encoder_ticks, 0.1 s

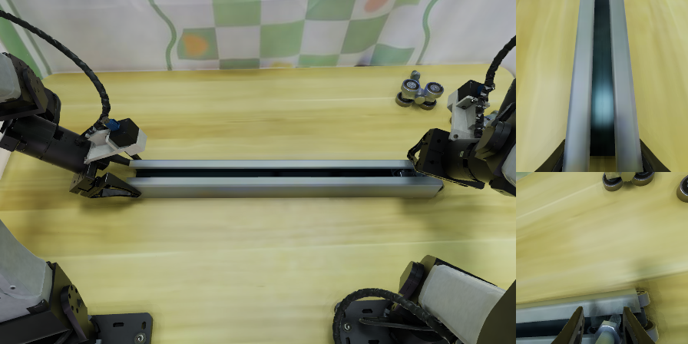R joints -31 62 28 -26 -23 -9, 246 -305 67, 60 8 -80, -20 -95 -25, 37. L joints 15 105 53 -54 43 113, 252 177 26, -3 -71 -70, -100 3 0, 55. Camera -87 -3 554, 54 -4 -84, -5 -100 2
1690,2752,2367,1755,1792,1950,37,2216,3244,2649,1433,2537,3335,55

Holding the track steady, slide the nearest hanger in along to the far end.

1642,2729,2285,1908,1678,2044,39,2216,3244,2649,1433,2537,3335,13
